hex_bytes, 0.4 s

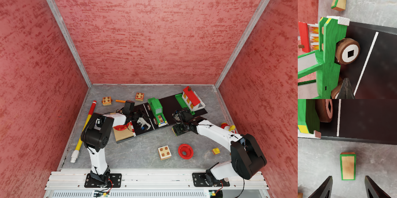R 206 824 408, -16 92 35, 91 0 42, 52. L 5 827 498, 81 53 26, -43 83 -36, 0. Camera 886, 1 78 63, 100 -1 0

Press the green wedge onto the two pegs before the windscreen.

8067FA8BC80080180072F800800800800800800FFF
